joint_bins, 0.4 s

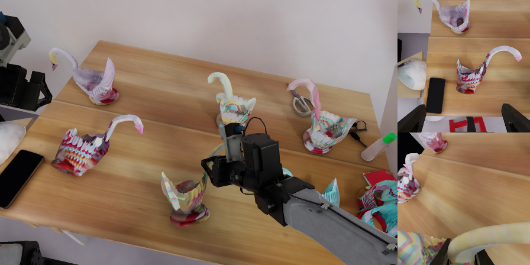R joints 34 90 49 0 -17 19, 322 -29 123, 44 65 -62, 51 -75 -43, 28. L joints 14 77 98 -83 7 11, 278 357 318, 49 0 -87, 2 -100 1, 92. Camera -3 -1 715, 57 2 -82, 18 -98 10

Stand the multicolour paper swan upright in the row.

113 124 95 187 89 103 73 128 128 128 128 128 128 255
